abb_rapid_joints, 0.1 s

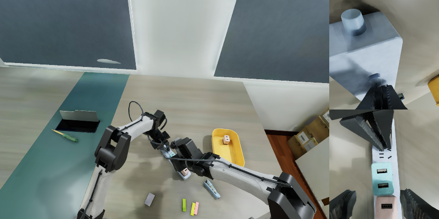R joints 47 92 58 -18 6 8, 294 -18 101, 49 37 -79, 61 -80 0, 44. L joints -26 131 104 -58 34 -59, 368 28 42, -19 -53 -82, 57 -75 35, 0. Camera -80 39 838, 69 2 -73, 7 -100 3
T_ROB_R: MoveAbsJ [47.3,92.0,58.0,-18.1,6.0,7.5], vmax, fine, tool0;
T_ROB_R: g_MoveTo 43.6;
T_ROB_L: MoveAbsJ [-25.5,131.2,104.0,-58.4,34.4,-59.0], vmax, fine, tool0;
T_ROB_L: g_MoveTo 0.0;

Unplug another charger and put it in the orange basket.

T_ROB_R: MoveAbsJ [47.0,93.4,58.8,-16.6,6.7,7.9], vmax, fine, tool0;
T_ROB_R: g_MoveTo 44.3;
T_ROB_L: MoveAbsJ [-25.6,133.4,103.6,-60.0,29.7,-59.1], vmax, fine, tool0;
